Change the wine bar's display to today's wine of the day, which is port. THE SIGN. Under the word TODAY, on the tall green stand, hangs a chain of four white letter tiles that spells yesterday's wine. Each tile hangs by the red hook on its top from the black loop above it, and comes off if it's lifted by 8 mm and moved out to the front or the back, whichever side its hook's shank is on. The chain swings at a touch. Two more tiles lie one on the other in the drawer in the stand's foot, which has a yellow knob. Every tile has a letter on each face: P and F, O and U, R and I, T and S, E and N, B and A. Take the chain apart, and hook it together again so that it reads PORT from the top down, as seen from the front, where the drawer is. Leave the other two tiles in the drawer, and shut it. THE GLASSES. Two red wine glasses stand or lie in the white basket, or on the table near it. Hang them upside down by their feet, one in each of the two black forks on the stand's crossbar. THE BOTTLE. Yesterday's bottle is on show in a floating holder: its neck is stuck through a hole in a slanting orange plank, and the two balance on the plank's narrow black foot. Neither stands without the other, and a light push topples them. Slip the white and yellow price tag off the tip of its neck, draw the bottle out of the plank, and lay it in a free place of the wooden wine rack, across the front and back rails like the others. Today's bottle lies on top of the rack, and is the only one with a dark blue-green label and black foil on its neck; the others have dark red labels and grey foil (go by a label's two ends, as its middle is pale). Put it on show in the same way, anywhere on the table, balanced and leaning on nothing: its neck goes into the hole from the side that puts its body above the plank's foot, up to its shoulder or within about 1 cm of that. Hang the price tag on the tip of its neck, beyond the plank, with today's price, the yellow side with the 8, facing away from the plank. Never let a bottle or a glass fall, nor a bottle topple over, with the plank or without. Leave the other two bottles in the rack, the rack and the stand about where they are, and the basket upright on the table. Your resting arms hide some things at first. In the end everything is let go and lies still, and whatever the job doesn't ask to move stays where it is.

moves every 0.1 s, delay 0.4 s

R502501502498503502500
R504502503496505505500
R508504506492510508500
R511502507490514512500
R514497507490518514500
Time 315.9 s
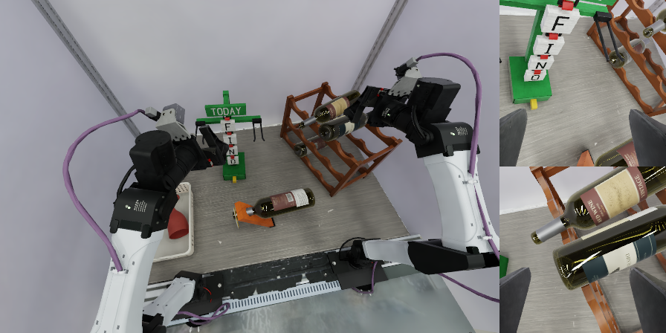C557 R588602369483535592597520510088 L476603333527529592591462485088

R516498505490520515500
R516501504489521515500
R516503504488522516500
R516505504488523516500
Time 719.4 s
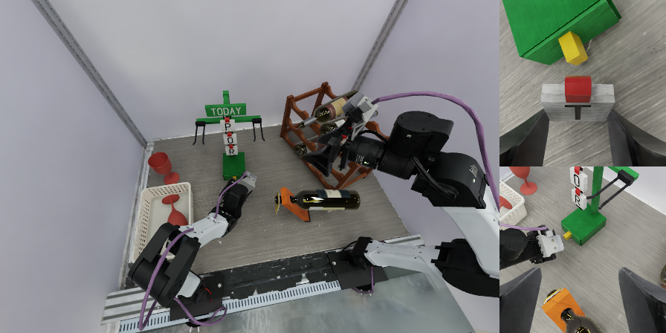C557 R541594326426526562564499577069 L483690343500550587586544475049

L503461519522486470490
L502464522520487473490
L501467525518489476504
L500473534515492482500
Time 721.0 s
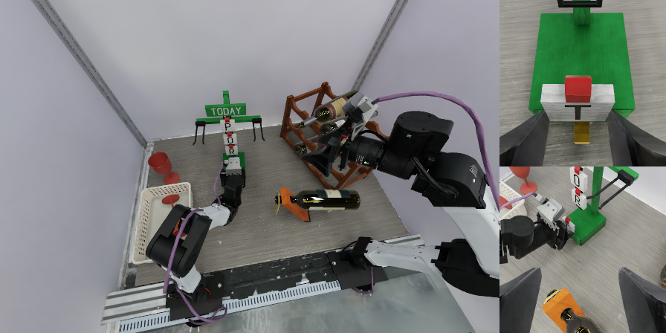C557 R541594326426526562564499577069 L482684360491529595600504508049

L501472528510500496490
L500471527511500495490
L499471525511500495504
L499471524511500495500
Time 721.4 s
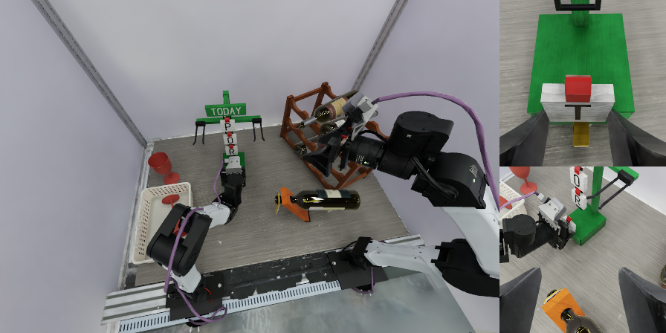C557 R541594326426526562564499577069 L482684361491530595600505507050

L499471524511500495500
L499471523511500495490
L500471523511500495490
L499471523511500495504
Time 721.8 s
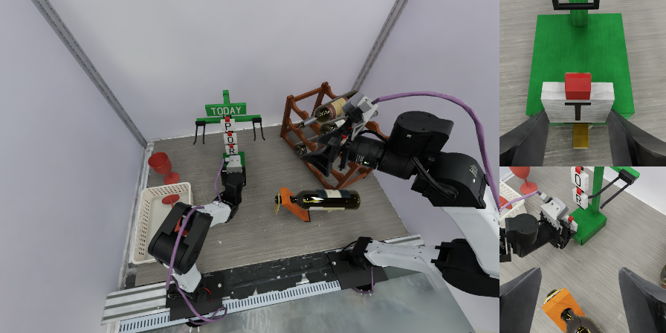C557 R541594326426526562564499577069 L483684362492530595600505507050

L499471523511500496500
L499471523511500495500
L499471523511499496490
L500470522511499495490
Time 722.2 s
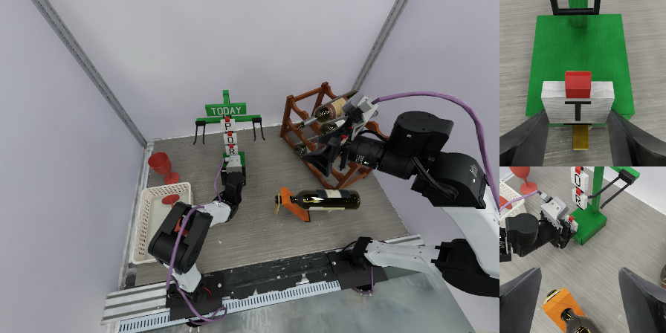C557 R541594326426526562564499577069 L483684362492530595600505507049

L499471522511499496504
L499471522511499496500
L499471522511499496500
L499471522511499496490
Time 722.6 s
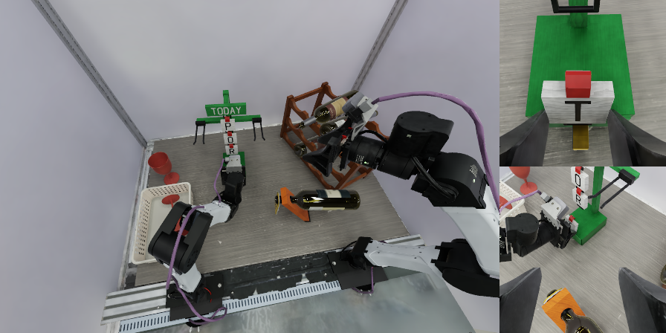C557 R541594326426526562564499577069 L483684362492530595600505507049

L499471522511500496490
L499470522511500496504
L499471523511499496500
L499471523511499495500
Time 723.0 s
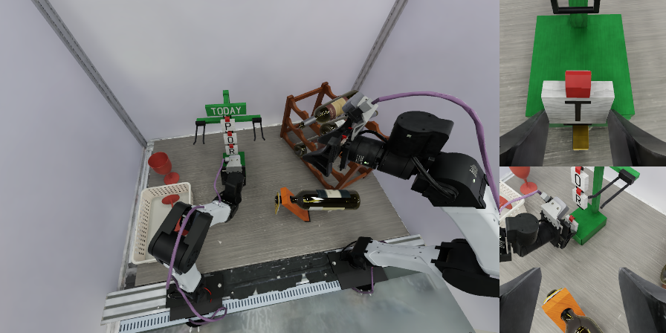C557 R541594326426526562564499577069 L483684362492530595600505507049

L499470523511499495490
L499470523511500495490
L499470523512500496504
L499471523512500496500
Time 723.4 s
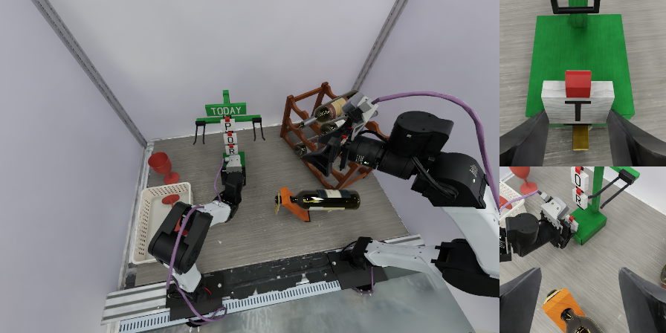C557 R541594326426526562564499577069 L483684362492530595600505507050

L499470523512500495500
L499470523512500495490
L499470523512500495490
L499470523512499495504
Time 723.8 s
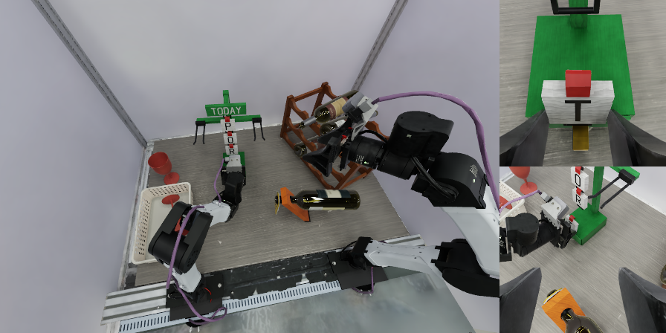C557 R541594326426526562564499577069 L483684362492530595600505507050

L499470523512500495500
L499470523512500496500
L499470523512500496490
L499470523512500496490
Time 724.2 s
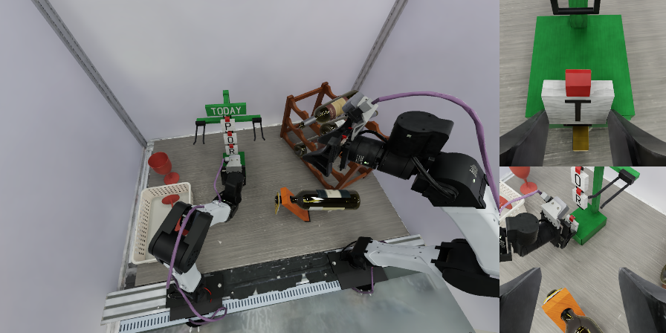C557 R541594326426526562564499577069 L483684362492530595600505507049

L499470523512499495504
L499470523512500495500
L499470523512500495500
L499470523512500496490
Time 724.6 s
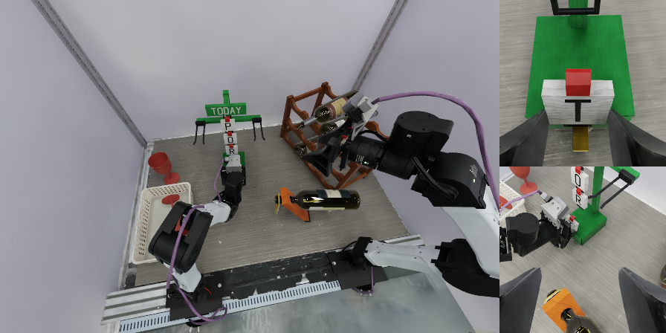C557 R541594326426526562564499577069 L483684362492530595600504507049

L499470523512500496490
L499470523512500496504
L499470524513499496500
L499470524513499496500
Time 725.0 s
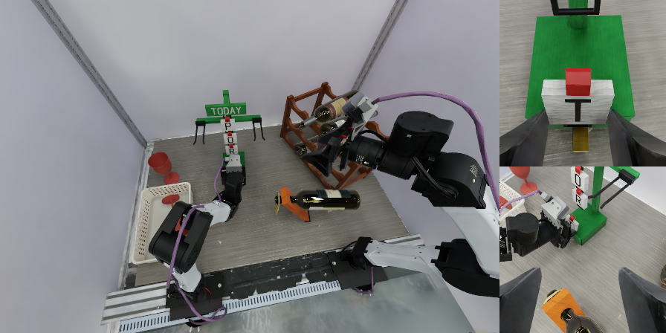C557 R541594326426526562564499577069 L483684362492530595600504507049

L499470524513500495490
L499470523512500495490
L499470523512500495490
L499470523512500495504
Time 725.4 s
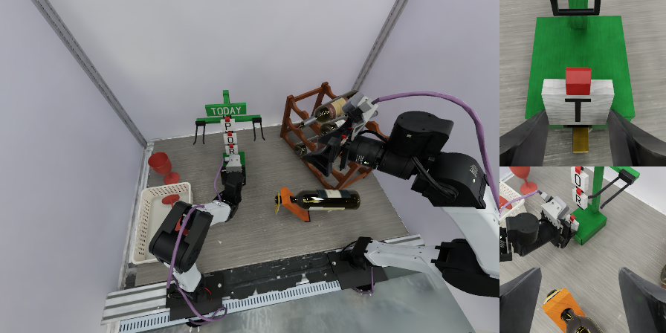C557 R541594326426526562564499577069 L483684363492530595600505507050

L499470523512500495500
L499470523512500496500
L499470523512500496490
L499470523512500496490
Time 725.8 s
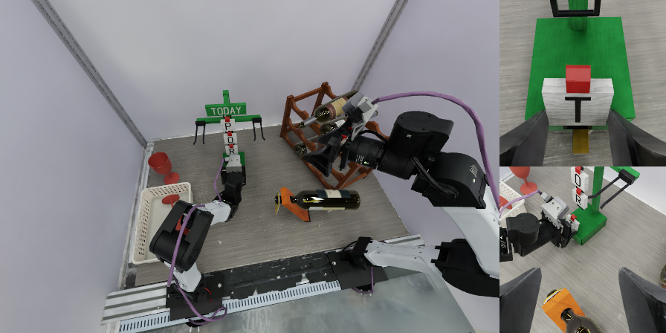C557 R541594326426526562564499577069 L483684363492529595600504507049

L499470523513500495504
L499470523513500495500
L499470523513500495500
L499470523513500495490
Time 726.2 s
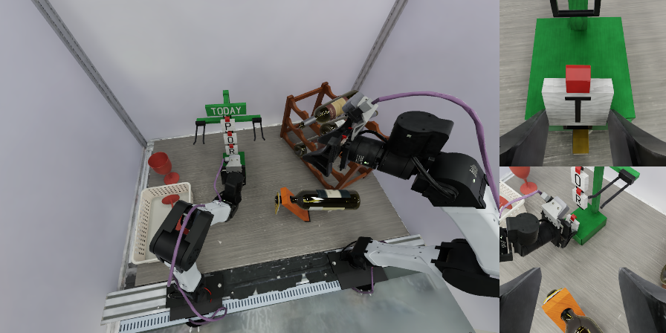C557 R541594326426526562564499577069 L483684363492529595600504507049

L499470523512500495490
L499470522512500496504
L499469522512500496500
L499470522512500496500
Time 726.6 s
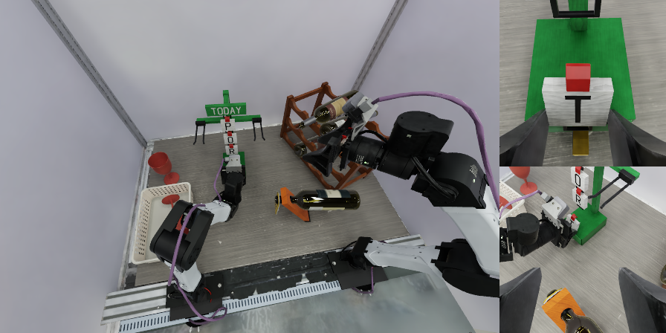C557 R541594326426526562564499577069 L482685363492529595600504507050

L499469523513500496500
L499469523513500496500
L499470523513499496500
L499469522512499495490
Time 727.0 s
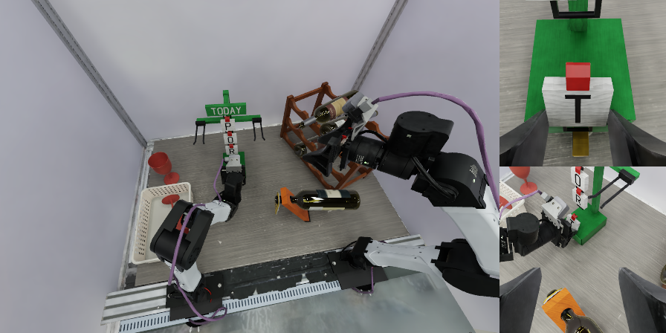C557 R541594326426526562564499577069 L482685363492529595600504507049

L499469522512500495490
L499469522512500496504
L499469522512500496500
L499469522512500496500
L499469522512499495490
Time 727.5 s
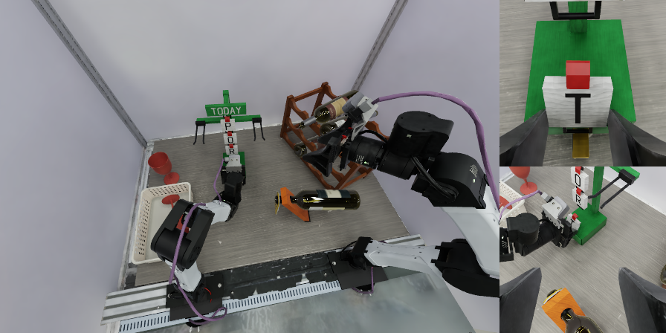C557 R541594326426526562564499577069 L482685364492528596600504507049

L499469522513499495490
L499469523513499495504
L499469523513500496500
L499469523513500496500
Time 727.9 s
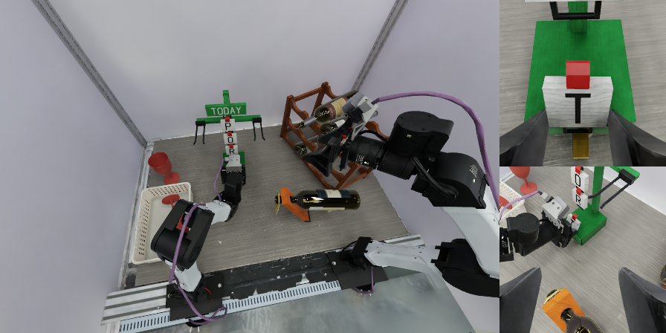C557 R541594326426526562564499577069 L482685364492528596600504507049

L499469522513500496490
L499469522512500496490
L499469522512500496504
L499469522513500495500
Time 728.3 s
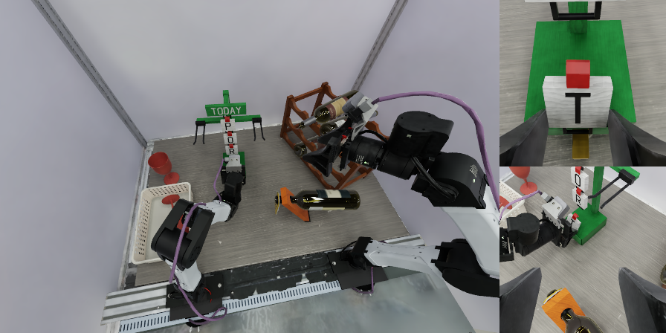C557 R541594326426527562564499577069 L482685364492528596600504507050

L499469522513500495500
L499469522513500496500
L499469522513500496490
L500469522512500496490
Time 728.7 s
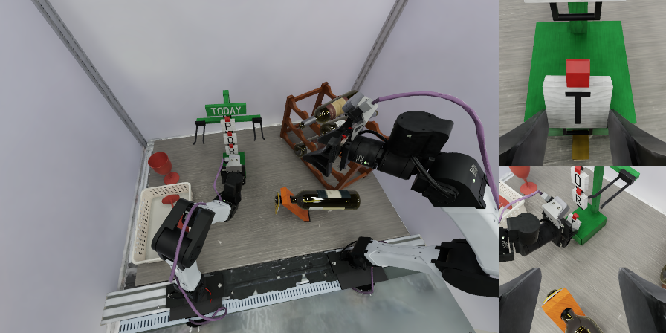C557 R541594326426527562564499577069 L482685364492528596600504507049

L499468522512500496504
L499468522513499496500
L499468522513499496500
L499468522513499496500
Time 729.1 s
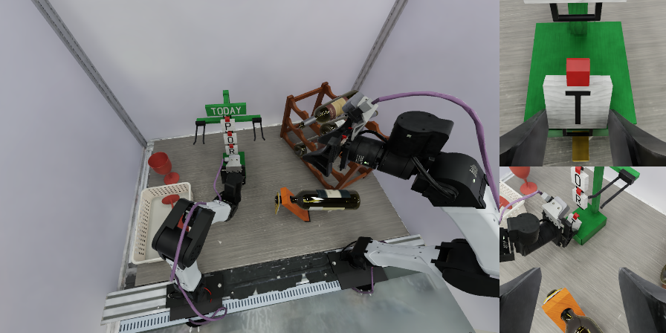C557 R541594326426527562564499577069 L482685364492527596600504507049

L499468522513500495490
L499468522513500495490
L499468522513500495504
L499468522513500495500
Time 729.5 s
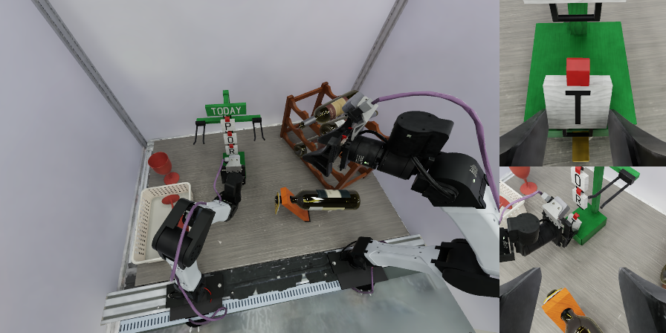C557 R541594326426527562564499577069 L482685364492527596600504507050

L499468522513499495500
L499468522513499496490
L499468522513499496490
L499468522513499496504
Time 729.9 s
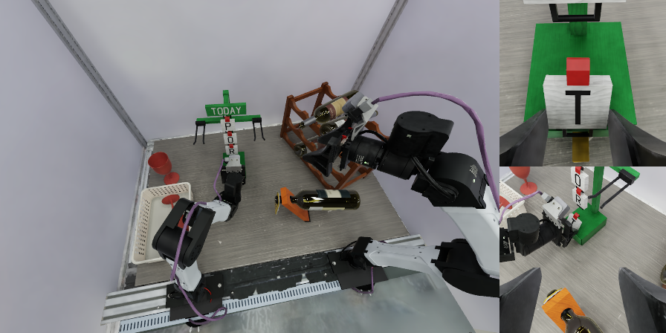C557 R541594326426527562564499577069 L482685364493527596600504507049

L500468522513499495500
L500468522513500495500
L500468521512500495500
L499468521512499496490
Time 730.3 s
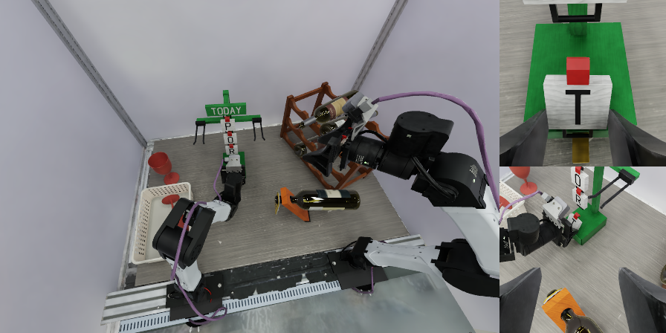C557 R541594326426527562564499577069 L482685364493527596600504506049

L499468521512499496490
L499468521512499496504
L499468521513499496500
L499468522513500496500
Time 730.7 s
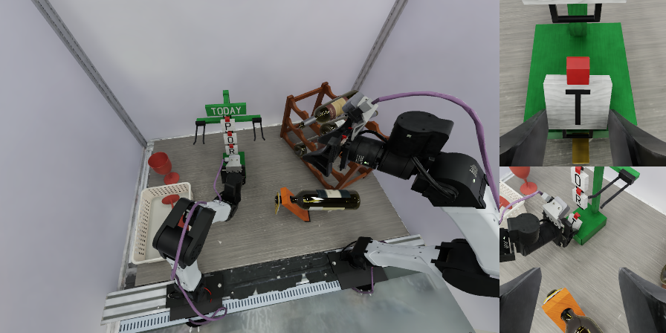C557 R541594326426527562564499577069 L482685365493526596600504506049

L499468522513500495490
L500468522513499495490
L499468522513499495504
L499468522513499495500
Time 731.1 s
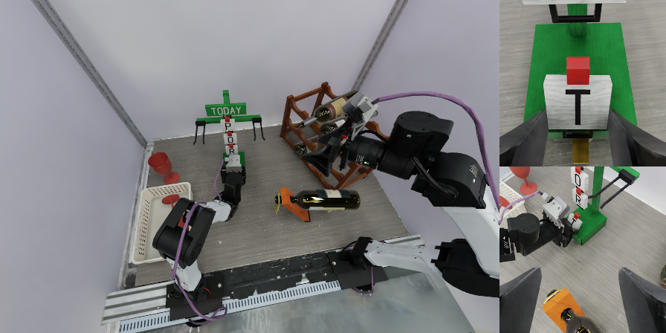C557 R541594326426527562564499577069 L482685365493526596600504506050

L499468522513499496500
L499468522513500496490
L500500500500500500490
L500500500500500500504
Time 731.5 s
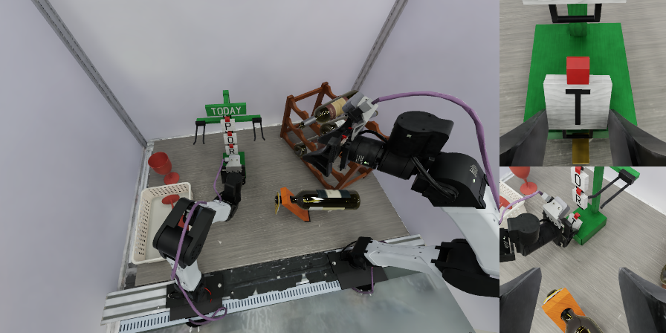C557 R541594326426527562564499577069 L482685365493526596600504506049

L499499500
L500498499500500500490
L500498499
L500497498500500500504
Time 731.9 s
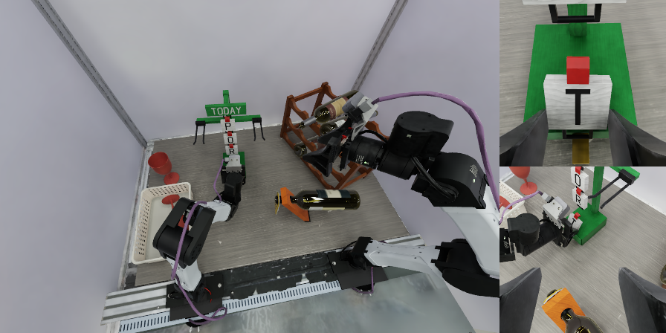C557 R541594326426527562564499577069 L482685365493526596600504506050

L498496498
L498495497
L498495497500500500490
L498494498
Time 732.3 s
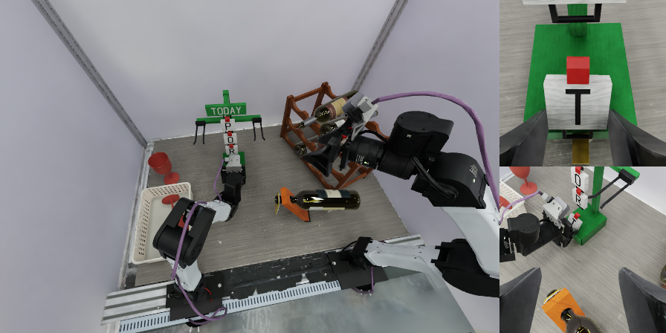C557 R541594326426527562564499577069 L482685365493526596600504506050

L498494498501500500504
L498494498
L498493498
L498493499501500500490
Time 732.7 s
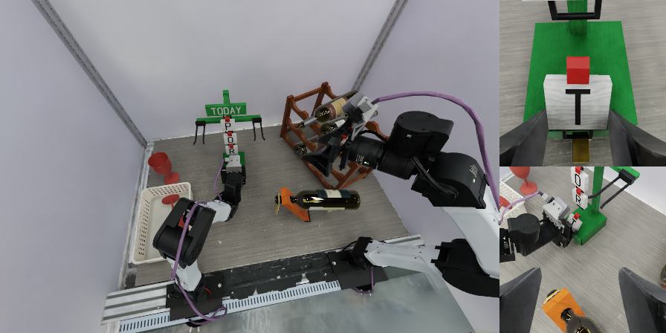C557 R541594326426527562564499577069 L482685364493527596600504506050

L499493500
L501492501501500499504
L501492502
L501492502502500499490
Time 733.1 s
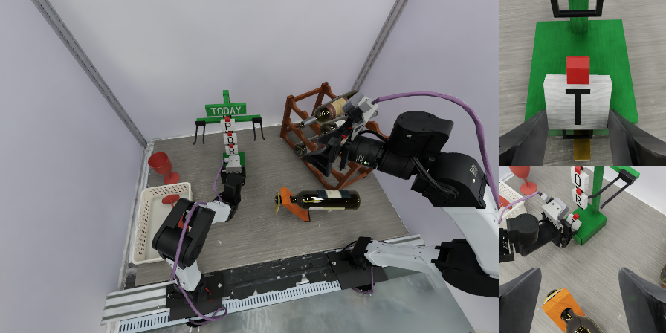C557 R541594326426527562564499577069 L482685363493527596600505506050

L501492503503500499490
L502491504503500499504
L502491504503500499500
L502491504503500499500
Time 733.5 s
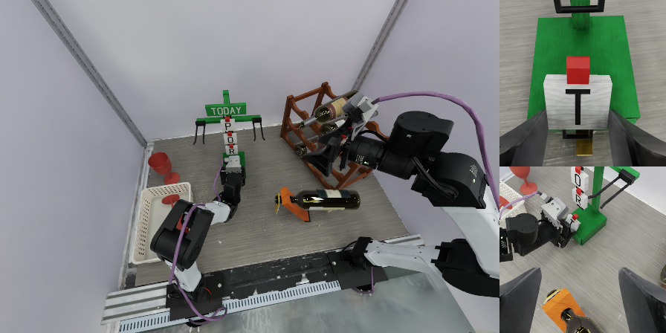C557 R541594326426527562564499577069 L482685363492529595600505506050

L502491504503500499490
L501490504503500499490
L501491504503500499504
L501491504
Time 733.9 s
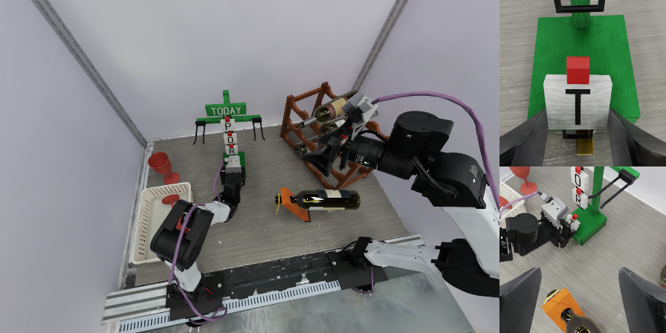C557 R541594326426527562564499577069 L482685363492529595600505506050

L502492503
L502493503502500499490
L502493503
L501494503502500499504
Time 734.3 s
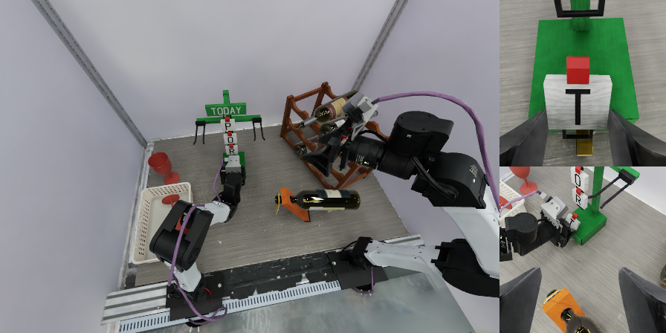C557 R541594326426527562564499577069 L482684363492528596600505506050

L501494503
L501494503
L501494503501500499490
L501494503
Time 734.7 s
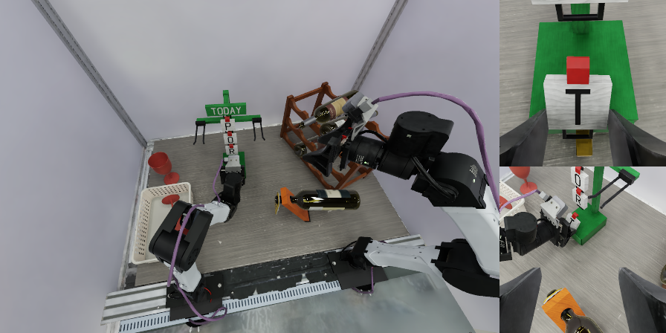C557 R541594326426527562564499577069 L482684363493528596600505506050

L501495502501500500504
L501498500
hold
L499502499499500501490
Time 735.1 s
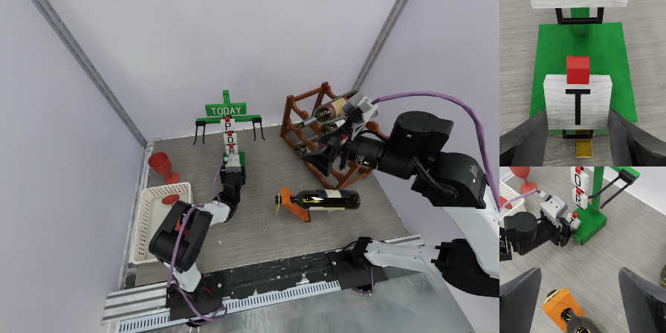C557 R541594326426527562564499577069 L482682364493526596600504506050

L499501499
L499501499499500501504
hold
L499500499
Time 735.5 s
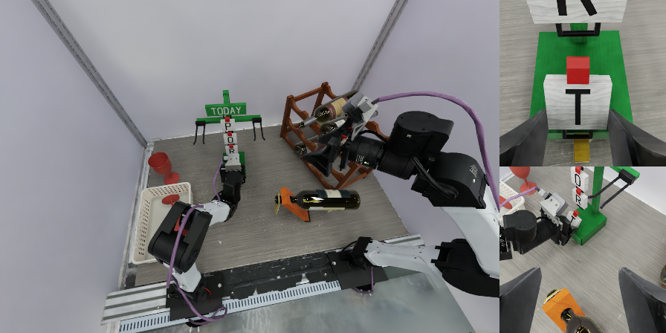C557 R541594326426527562564499577069 L482681364493526596600504506050

L500500500499500500490
hold
L500499500500500500504
hold
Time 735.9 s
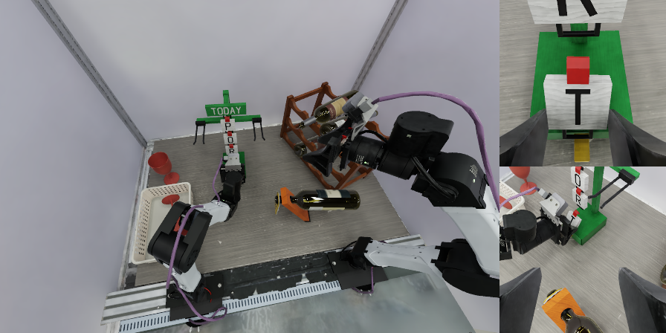C557 R541594326426527562564499577069 L482681364493526596600504506050

L500498500
L500498500500500500490
hold
L500499500500500500504
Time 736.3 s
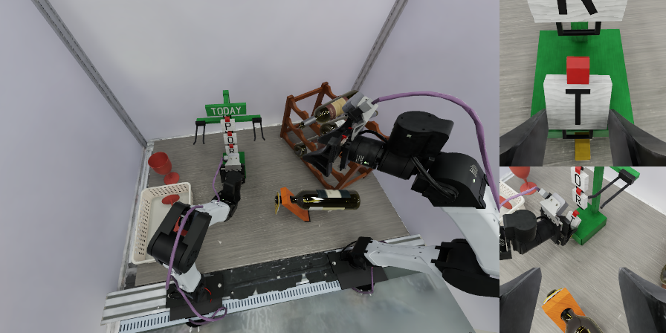C557 R541594326426527562564499577069 L482681364493526596600504506050

L500499501
L500499501
L500498501500500500490
hold
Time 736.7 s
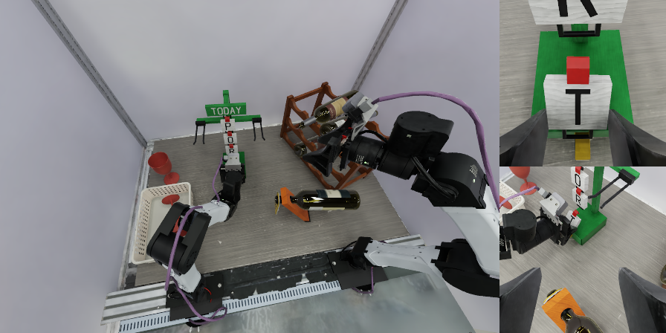C557 R541594326426527562564499577069 L482681364493526596600504506050

L500499500500500500504
L500498500
hold
L500498500500500500490
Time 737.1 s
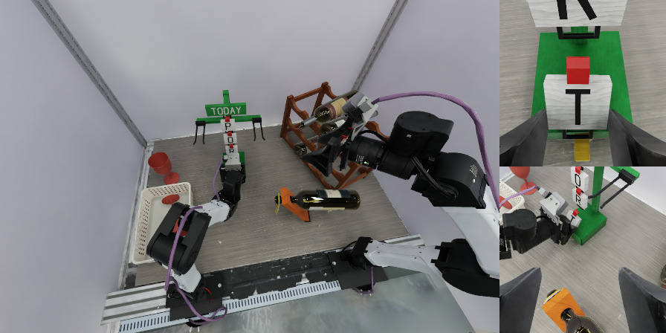C557 R541594326426527562564499577069 L482680364493526596600504506050

hold
L500499500500500500504
L500499500
hold
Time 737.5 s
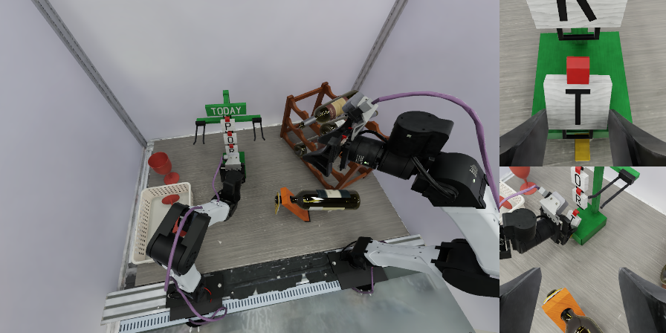C557 R541594326426527562564499577069 L482680364493526596600504506050

L500499500500500500490
L500498500
L500498500500500500504
hold
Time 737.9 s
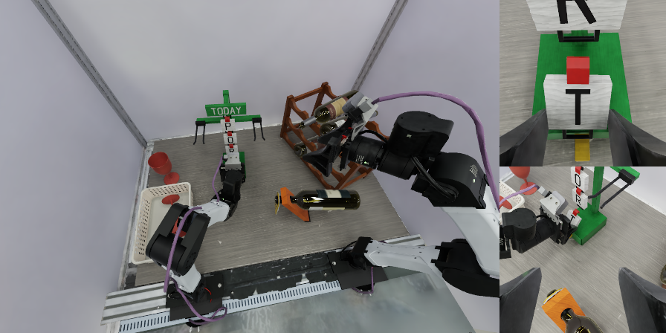C557 R541594326426527562564499577069 L482680364493526596600504506050

L500499500
L500499500500500500490
hold
L500499500500500500504
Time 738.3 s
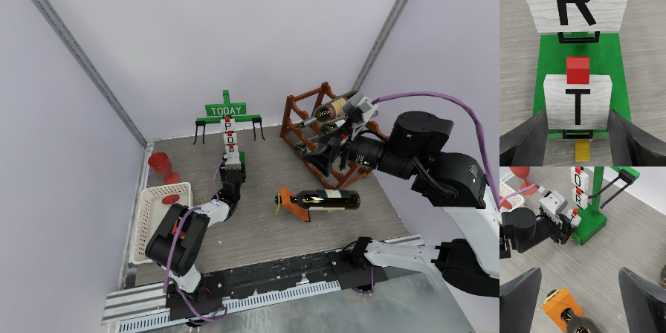C557 R541594326426527562564499577069 L482679364493526596600504506050

L500498500
hold
L500498500500500500490
hold
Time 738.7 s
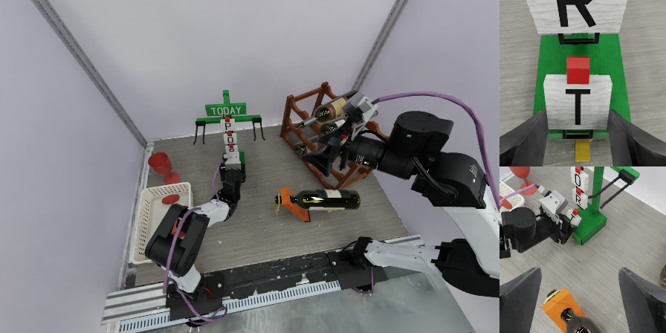C557 R541594326426527562564499577069 L482679364493526596600504506050

L500499500500500500504
hold
L500499500
L501499500500500500490
